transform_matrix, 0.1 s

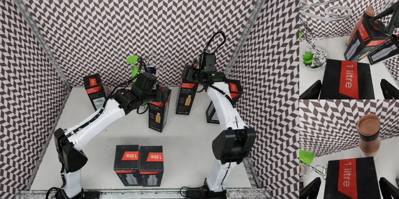R 524 -262 321, 79 9 -61, -14 -94 -31, 93. L 405 -85 326, 69 -49 -54, -38 -87 31, 94. Camera -102 -38 888, 63 0 -78, -1 -100 -1
right matrix: 0.601 -0.138 0.787 0.524 -0.332 -0.939 0.088 -0.262 0.727 -0.315 -0.610 0.321; gripper: 0.093
left matrix: 0.623 -0.376 0.686 0.405 0.012 -0.872 -0.489 -0.085 0.783 0.312 -0.539 0.326; gripper: 0.094

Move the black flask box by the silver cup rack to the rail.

right matrix: 0.622 -0.137 0.771 0.523 -0.230 -0.973 0.013 -0.259 0.748 -0.185 -0.637 0.315; gripper: 0.095
left matrix: 0.588 -0.381 0.713 0.405 -0.102 -0.910 -0.402 -0.082 0.802 0.164 -0.574 0.315; gripper: 0.095
